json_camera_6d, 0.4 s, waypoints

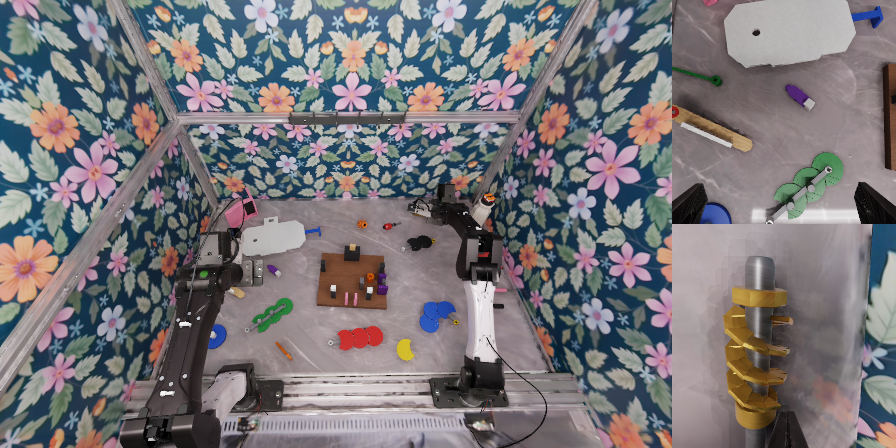R 406 -47 1169, 5 -1 100, 19 -98 -2, 0. L -259 131 764, -1 8 100, 100 -1 1, 94. Camera 883, 0 -64 -77
{"right": {"position": [0.406, -0.047, 1.169], "rotation": [-0.981, -0.192, 0.042, 0.191, -0.981, -0.019], "gripper": 0.000}, "left": {"position": [-0.259, 0.131, 0.764], "rotation": [-0.011, -0.996, 0.084, 1.000, -0.010, 0.011], "gripper": 0.094}}

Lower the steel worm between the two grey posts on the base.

{"right": {"position": [0.402, -0.030, 1.153], "rotation": [-0.879, -0.474, 0.050, 0.476, -0.880, 0.014], "gripper": 0.000}, "left": {"position": [-0.259, 0.131, 0.765], "rotation": [-0.011, -0.996, 0.085, 1.000, -0.010, 0.013], "gripper": 0.094}}
